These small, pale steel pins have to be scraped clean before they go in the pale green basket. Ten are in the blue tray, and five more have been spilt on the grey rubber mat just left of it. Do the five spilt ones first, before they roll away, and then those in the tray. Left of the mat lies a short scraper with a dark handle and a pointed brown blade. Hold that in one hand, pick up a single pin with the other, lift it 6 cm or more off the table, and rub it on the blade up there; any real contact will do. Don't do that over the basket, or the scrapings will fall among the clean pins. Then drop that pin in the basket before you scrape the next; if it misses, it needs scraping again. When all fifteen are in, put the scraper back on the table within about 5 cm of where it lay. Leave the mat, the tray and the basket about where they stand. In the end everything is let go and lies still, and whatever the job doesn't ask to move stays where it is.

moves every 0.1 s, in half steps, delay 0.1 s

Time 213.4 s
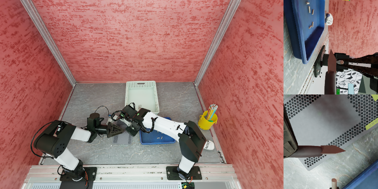C550 R483698340478596516560501580003 L469700338599513495513401502009

R486488510505496508498
R486488508505496508498
R486488508506496507498
R486488508506496507498
R486486508505496508498
R486486510505496508498
R486486510505496508498
R481496512504496506498
R476506514504496506498
R472512518504496506498
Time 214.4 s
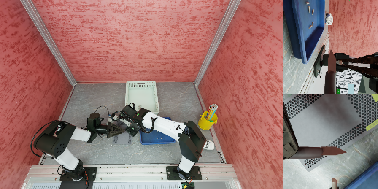C550 R483699340478596515560501580003 L469700338599513495513401502009

R472508518505496508498
R461490524512496515498
R452478532516496521498
R452474533517496523498
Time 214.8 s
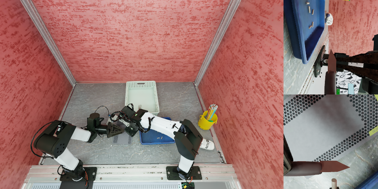C550 R481702342478596516560501580003 L469700338599513495513401502009

R454472532515496523498
R460474528514496520498
R459474530514496520498
R461474531514498520498
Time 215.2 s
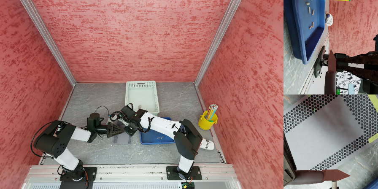C550 R479701343476595517560501580003 L469700339599513495513401502009

R463474531514498520498
R464470534514498520498
R466466534514498520498
R468462535514500520498
R474460537514500520498
R482460543514502520498
R492458546512506519498
R502458554513510517498
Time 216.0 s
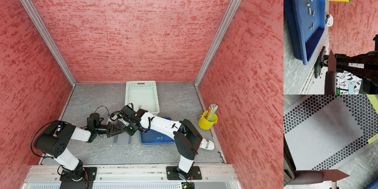C550 R480701344475595517560501580003 L469700339599513496513401501009

R509456557513512516498
R520448567512510513498
R528440576512508513498
R529436589510512512498
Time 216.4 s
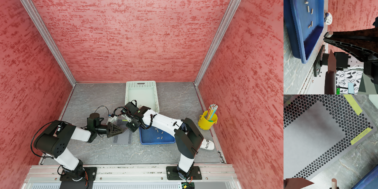C550 R484701350475595520566501575003 L469699338599512494512401501009

R525438594507516511498
R524450592503518510498
R514470561500512506498
R515482557498514506498
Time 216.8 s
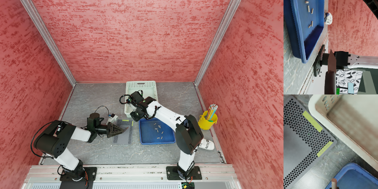C550 R490694365476593526574500567003 L469699338599512494513401501009

R515482565498516506498
R515478586497522508498
R513478575499520508498
R516494568499520508498
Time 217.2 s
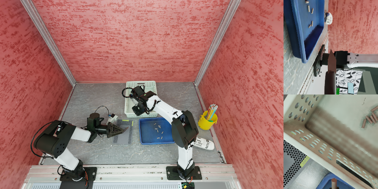C550 R494695375480595526580501560003 L469700338599513494513401502009

R516510561497522508498
R516520574497524508498
R513510564499520508498
R511520557502522507498
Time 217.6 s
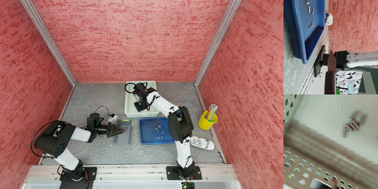C550 R497700384483596524586503550003 L469700338599513495513401502009

R507526551504524508498
R506538560504526508498
R508546565505528508498
R511544568507528509498
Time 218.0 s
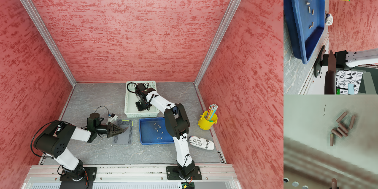C550 R500709388486597521591504541003 L469700338599513495513401502009

R505514557512520509522
R496492545512512509522
R493478538512506507516
R492476533512504507500
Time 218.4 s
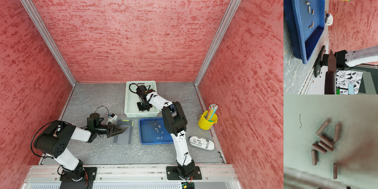C550 R502716392488597521594505532024 L469700338599513495513401502009

R493478531512504507500
R493480530511504506500
R499462521511502506500
R504442512511502506500
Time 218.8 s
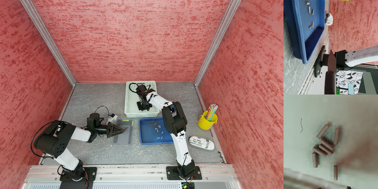C550 R501716392487597521595505532024 L469700338599513495513401502009

R511410498509504505500
R521378484508506503500
R532350465509508503500
R539338452511510504500
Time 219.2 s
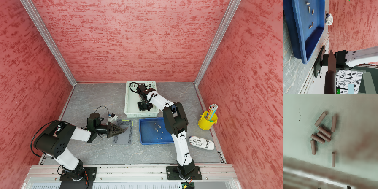C550 R503711389489598519595505531024 L469700338599513495513401502009

R546370438509510503500
R552414427504510499500
R553454424499508497500
R550482427499508497500
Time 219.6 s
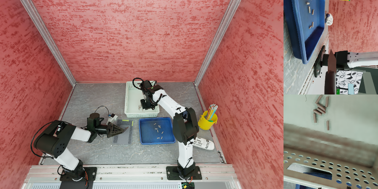C550 R510694379490597522596504527024 L469700338599513495513401502009

R548490432503508499500
R544488439506508502500
R537494452511508504500
R532504460513508505500
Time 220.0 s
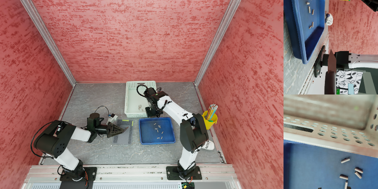C550 R518698364495599515597502524024 L469700338599513495513401502009

R530514464513508505500
R526522469513506505500
R525524473515506505500
R522524476515506505500
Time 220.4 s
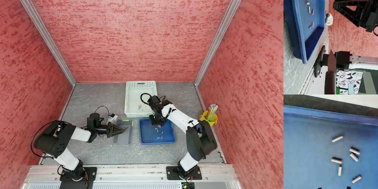C550 R524705353497599513598500522024 L469700338599513495513401502009

R519520483517508506500
R514514492517508506500
R509508499517506506500
R504498508516504508500
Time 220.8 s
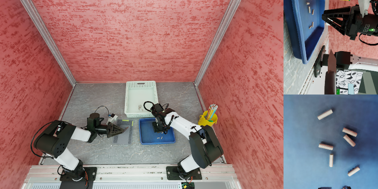C550 R529712346498599512598499519024 L469700338599513495513401502009

R496498518516504508500
R488498526516506508500
R486498527516506508500
R486498527514506507500
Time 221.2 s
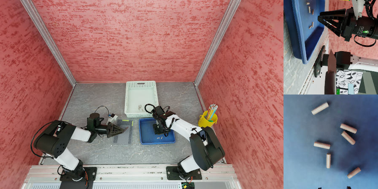C550 R530715345498599515598500518024 L469700338599513495513401502009

R487502523512506507500
R486502520511504506500
R487502519509504505500
R487502519509502505500
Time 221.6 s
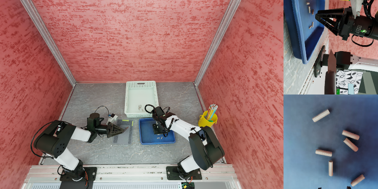C550 R529717346497599517599501515024 L469700338599513495513401502009

R489500519509502505500
R489498517509502505500
R492496516509502505500
R492494516507502505500
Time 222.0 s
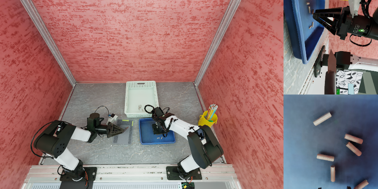C550 R528718347496598517599501514024 L469700338599513495513401502009

R493492514507500505500
R493492514507500505500
R492490516507500505500
R493490514507500505500
R493490514507500505500
R493490514507500505500
R493490514507500505500
R493490514507500505500
R493490512507500505500
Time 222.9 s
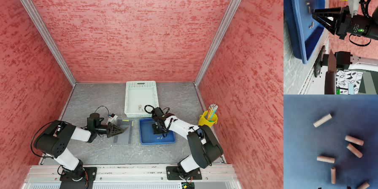C550 R528718347496598518599502514024 L469700338599513495513401502009

R494490511506500502500
R495492509
R497492508
R497492508
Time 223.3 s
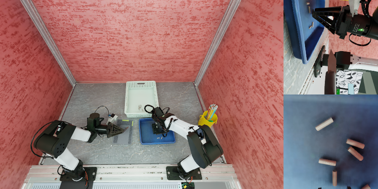C550 R528718348495598519599502514024 L469700338599513495513401502009

R495492507
R495492507
R495492507
R497492508
R497492508
R497492508
R497492508
R497496508
R497502509
R499506508500502500500
R501512504
R502514501496502499500
R502514501494502498500
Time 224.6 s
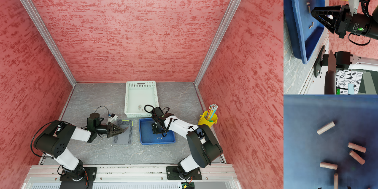C550 R527719348495598520599502514024 L469700338599513495513401502009

R503514499494502498500
R503514499
R503514497495500496500
R504520495493500495500
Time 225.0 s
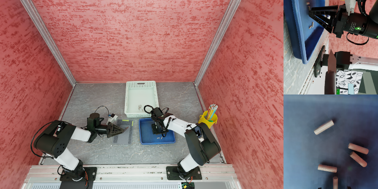C550 R527721348496598517599501514024 L469700338599513495513401502009

R505518493493500495500
R506514496495500496500
R506512496494500498476
R506512496494500498476
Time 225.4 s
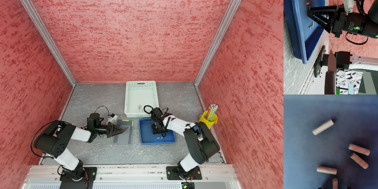C550 R528722348497599517599501514016 L469700338599513495513401502009

R505514491494500498492
R503512491494500498500
R505512491494500498500
R505512491494500498500
R503492491494496498498
R502470490494494498498
R481436489498480499498
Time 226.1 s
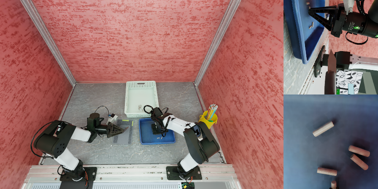C550 R528721348497599516599501514003 L469700338599513495513401502009

R460406487503466503498
R427396480506452507498
R409402469504446508498
R411428463501450504498
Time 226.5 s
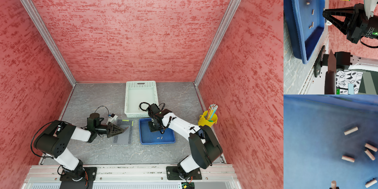C550 R519708349492598521596501529003 L469700338599513495513401502009

R422446463497456501498
R431458468497462501498
R455476477496474501498
R454478479496474501498
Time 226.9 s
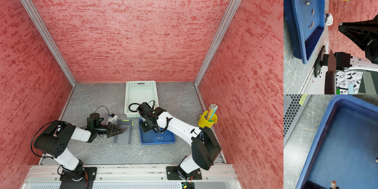C550 R505698345484596522587503550003 L469700338599513495513401502009

R447474476496470499498
R427462478499464502498
R447472483499472502498
R453476483499474502498
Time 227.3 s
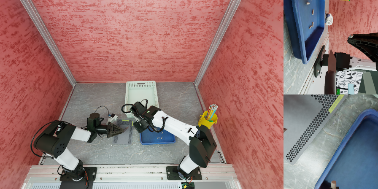C550 R495693343480596521579503561003 L469700338599513495513401502009

R458480480498474499498
R451476482498474499498
R461482484498478499498
R474504490499480497498
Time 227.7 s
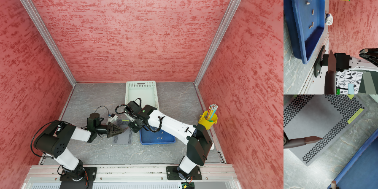C550 R487688342476595520572503570004 L469700338599513495513401502009

R483522494499482497498
R484526496499482497498
R482526498499482497498
R482528496499484497498
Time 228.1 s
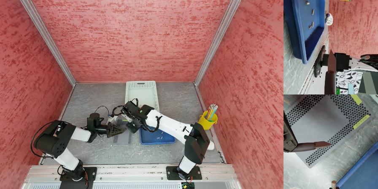C550 R485689342476595520567501574004 L469700338599513495513401502009

R482530496499484497498
R487524495498488499498
R489524496500488500498
R489524496500488500498
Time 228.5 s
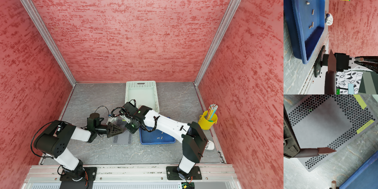C550 R483691342476595520564500577004 L469700338599513495513401502009

R489524494498488499498
R489522496498488499498
R491520495498490499498
R494518493496492499498
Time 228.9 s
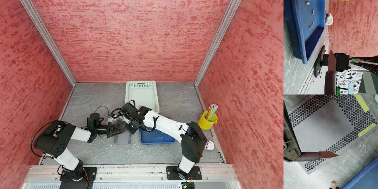C550 R482693343475595520561499579004 L469700338599513495513401502009

R496518492496494499498
R496516492496494499498
R496516492496494499498
R496516492496494499498
R496516492496494499498
R498516493496496499498
R498516493496496499498
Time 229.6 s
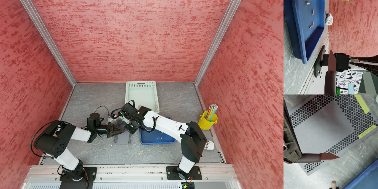C550 R481693343475595520560499580004 L469700338599513495513401502009

R498514493496496499498
R498512493
R498510493
R498510493
R498510493
R498510493
R498510495
R498510495
R498508495
R498508495
R498508495
R498508495
R494518493494496498498
R494526493492496497498
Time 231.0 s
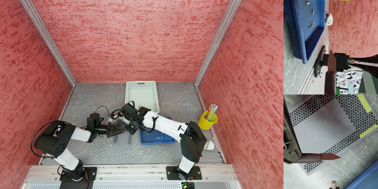C550 R481694342475595520560499580004 L469700338599513495513401502009

R491534495493496495498
R491534495493496495498
R491530495495496496498
R493526495495498496498
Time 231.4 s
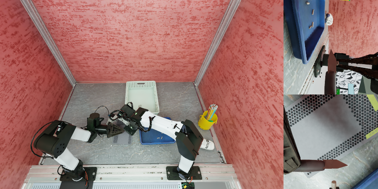C550 R480699342477596516558500581004 L469700338599513495513401502009

R483512505501498503498
R474500514507500509498
R470492519510500514498
R472490519510500514498
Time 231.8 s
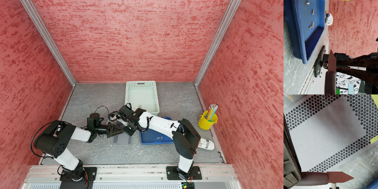C550 R478701343477596516558500582004 L469700338599513495513401502009

R477490517509500512498
R479490516507500511498
R484492515505500508498
R484492515505502508498
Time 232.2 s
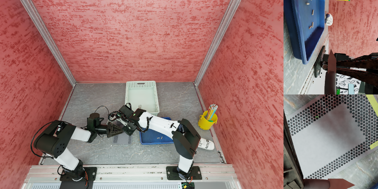C550 R477701343475595518558500582004 L469700338599513495513401501009

R487488519507502509498
R488484521507502511498
R492482523507504511498
R496478524507504511498
R505478527507506509498
R514476533505510508498
R522476538506512507498
R531474543507514505498
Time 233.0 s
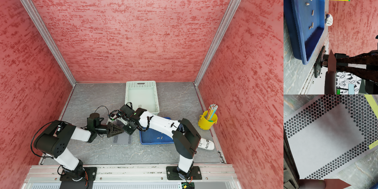C550 R478701345474595517559502581004 L469700339599513495513401501009

R540462555508512503498
R543450563508508503498
R543444573508502501498
R543444580509496499498
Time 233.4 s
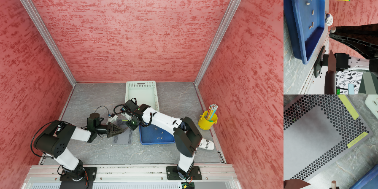C550 R484699353475595520564501577004 L469700338599513495513401502009

R541456575507494494498
R538480571502492490498
R535496573498490489498
R535500574498490489498
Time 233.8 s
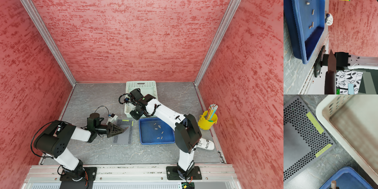C550 R489692367476594525564496577004 L469700338599513495513401502009

R536504577500492489498
R535506574502492490498
R533510574502492490498
R532524569502492490498
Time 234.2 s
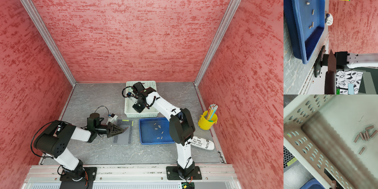C550 R493694380480595525562493578004 L469700338599513495513401502009

R533536567502492490498
R534546564502492490498
R530552564503492491498
R527554567507494492498
